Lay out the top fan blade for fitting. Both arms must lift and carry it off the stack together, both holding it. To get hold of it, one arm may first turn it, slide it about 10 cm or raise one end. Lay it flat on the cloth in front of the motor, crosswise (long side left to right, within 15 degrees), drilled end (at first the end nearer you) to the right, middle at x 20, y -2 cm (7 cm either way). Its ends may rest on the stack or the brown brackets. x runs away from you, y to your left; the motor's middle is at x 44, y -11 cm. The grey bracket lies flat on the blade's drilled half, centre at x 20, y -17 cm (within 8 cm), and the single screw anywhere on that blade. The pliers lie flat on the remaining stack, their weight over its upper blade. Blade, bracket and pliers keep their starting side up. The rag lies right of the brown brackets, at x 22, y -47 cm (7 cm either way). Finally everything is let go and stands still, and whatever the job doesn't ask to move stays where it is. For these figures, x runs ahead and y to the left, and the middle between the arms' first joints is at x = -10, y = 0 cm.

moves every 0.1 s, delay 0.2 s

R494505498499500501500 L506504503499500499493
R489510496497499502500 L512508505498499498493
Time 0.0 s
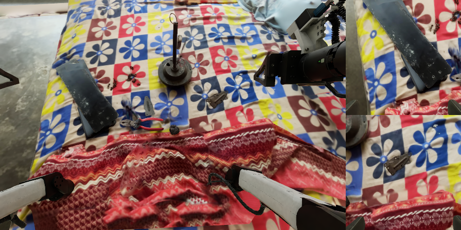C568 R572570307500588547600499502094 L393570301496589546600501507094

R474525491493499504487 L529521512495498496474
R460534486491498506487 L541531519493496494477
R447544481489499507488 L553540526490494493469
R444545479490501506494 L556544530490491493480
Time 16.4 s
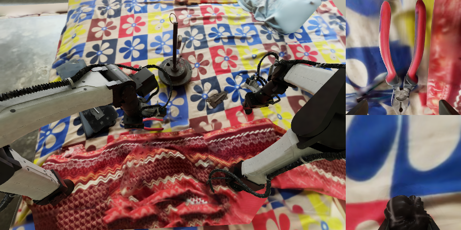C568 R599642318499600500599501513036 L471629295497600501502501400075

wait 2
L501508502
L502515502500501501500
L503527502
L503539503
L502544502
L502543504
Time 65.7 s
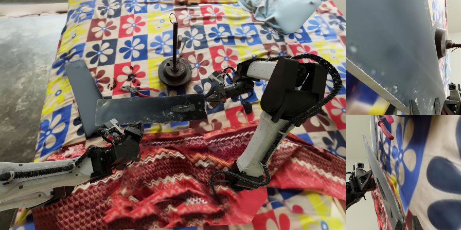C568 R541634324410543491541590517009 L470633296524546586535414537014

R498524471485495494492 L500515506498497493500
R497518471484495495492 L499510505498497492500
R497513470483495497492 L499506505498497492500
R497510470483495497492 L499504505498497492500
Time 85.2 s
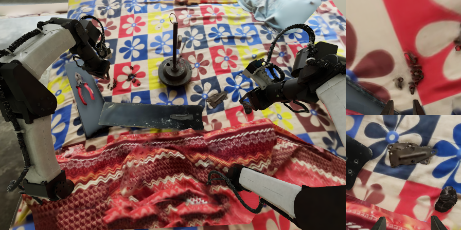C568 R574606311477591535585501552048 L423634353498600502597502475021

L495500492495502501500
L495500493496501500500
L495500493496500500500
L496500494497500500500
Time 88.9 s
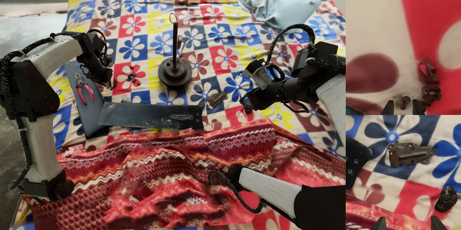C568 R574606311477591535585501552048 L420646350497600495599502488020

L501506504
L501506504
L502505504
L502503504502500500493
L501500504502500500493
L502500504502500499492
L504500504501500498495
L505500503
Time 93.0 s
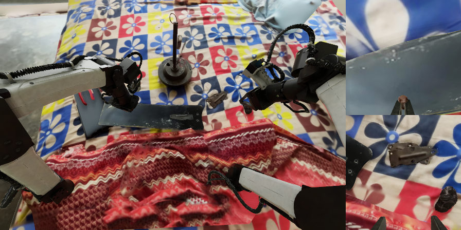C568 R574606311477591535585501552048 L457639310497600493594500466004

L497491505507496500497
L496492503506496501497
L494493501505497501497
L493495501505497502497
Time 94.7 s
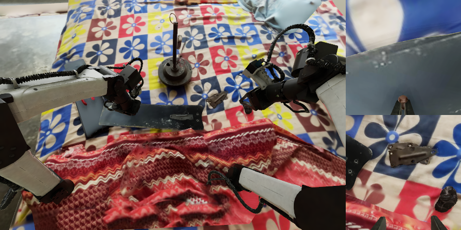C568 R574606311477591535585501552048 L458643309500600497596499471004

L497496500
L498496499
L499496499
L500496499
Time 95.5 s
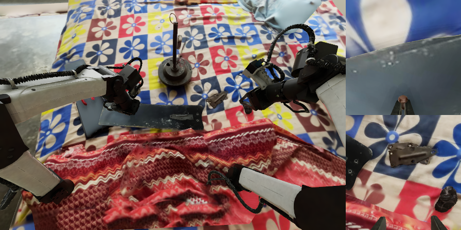C568 R574606311477591535585501552048 L457642310497600499596502471004

hold
hold
L502499500
L502499501
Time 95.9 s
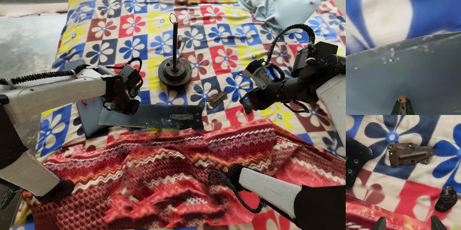C568 R574606311477591535585501552048 L456642309497600498596502471004

L502499501
L502499501
L502499501
L502499501
L501499501
L501499501500500500523
L501499501500500500523
L501498501500500500517
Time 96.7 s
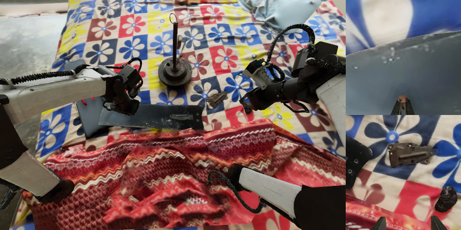C568 R574606311477591535585501552048 L456642309497600498596503471007

L501498501
L500491500
L500483500
L494464498500499500500
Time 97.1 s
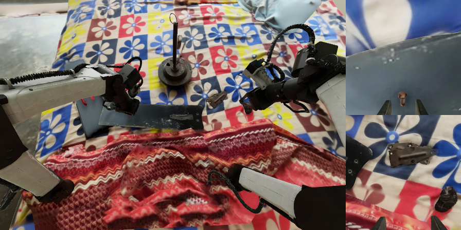C568 R574606311477591535585501552048 L457641309497600498596502471026

L488447496501499500500
L465442490507493499509
L442446485512487499509
L421457479514483500512
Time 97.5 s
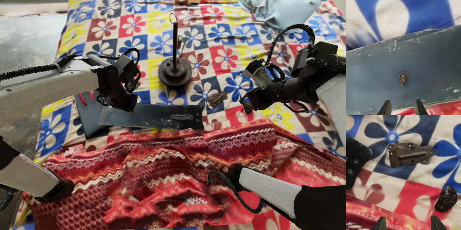C568 R574606311477591535585501552048 L456629310499600502596501472028

L415466479515481502508
L420474484515482503510
L426477487514484503507
L445486492510489503506
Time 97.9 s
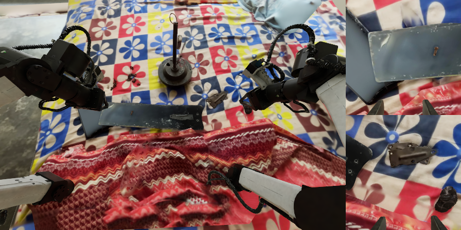C568 R574606311477591535585501552048 L434610304503598519600499491043

L460493494507493504500
L480503498502498504500
L488508500499500504500
L493509502499501503500
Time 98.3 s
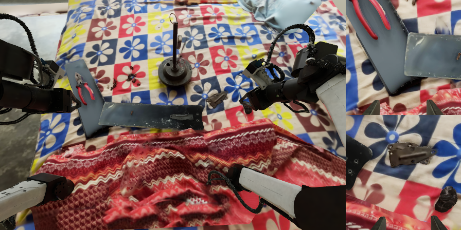C568 R574606311477591535585501552048 L417602301500595532600499505049

L493509502499500503500
L494509502499500503500
L494509502
L495508503
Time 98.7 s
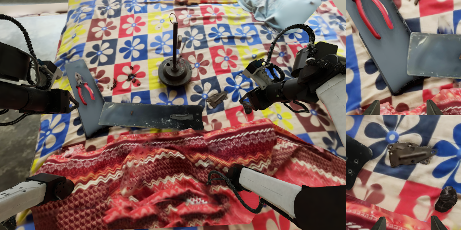C568 R574606311477591535585501552048 L416602300499595532600499504049

L496505505
L498503506
L500501506
L500501505
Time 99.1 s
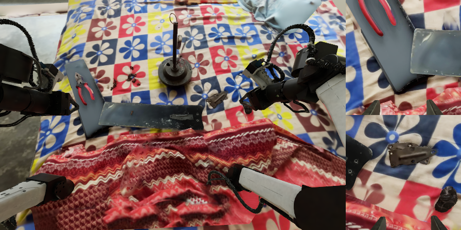C568 R574606311477591535585501552048 L415604300497595530600501504049

L501501504
L501501502
hold
hold
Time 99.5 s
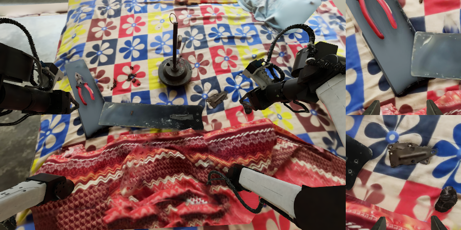C568 R574606311477591535585501552048 L415604301497595531600502504049

hold
hold
hold
hold
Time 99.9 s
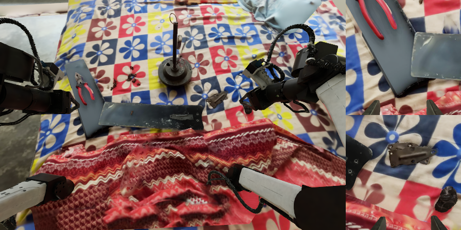C568 R574606311477591535585501552048 L415604301497595531600502504049

hold
hold
hold
hold
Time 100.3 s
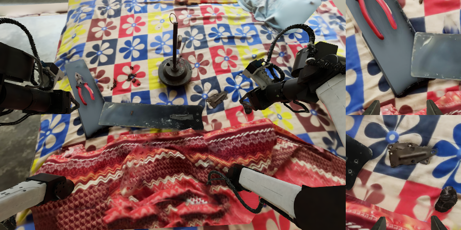C568 R574606311477591535585501552048 L415604301497595531600502504049

hold
hold
hold
hold
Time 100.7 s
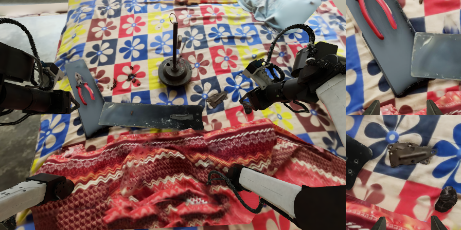C568 R574606311477591535585501552048 L415604301497595531600502504049

done
